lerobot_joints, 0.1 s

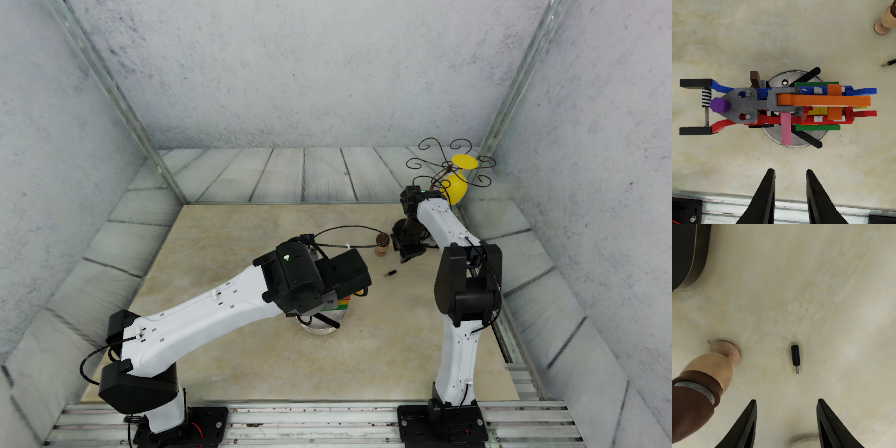R joints 3 123 107 -72 -5 77, 424 -266 96, 4 8 -100, -96 -28 -6, 44. L joints -67 109 120 -92 -28 -70, 216 -3 258, 48 6 -87, 10 -100 -1, 19. Camera -55 -55 792, 66 -1 -75, -1 -100 0
{"right_j1.pos": 3.1, "right_j2.pos": 123.0, "right_j3.pos": 107.3, "right_j4.pos": -72.0, "right_j5.pos": -5.0, "right_j6.pos": 76.8, "right_grip.pos": 45, "left_j1.pos": -66.5, "left_j2.pos": 108.7, "left_j3.pos": 119.5, "left_j4.pos": -92.1, "left_j5.pos": -27.6, "left_j6.pos": -70.1, "left_grip.pos": 19}

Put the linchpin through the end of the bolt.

{"right_j1.pos": 3.3, "right_j2.pos": 123.5, "right_j3.pos": 107.7, "right_j4.pos": -74.0, "right_j5.pos": -3.6, "right_j6.pos": 76.9, "right_grip.pos": 45, "left_j1.pos": -66.5, "left_j2.pos": 108.7, "left_j3.pos": 119.5, "left_j4.pos": -92.1, "left_j5.pos": -27.6, "left_j6.pos": -70.1, "left_grip.pos": 19}
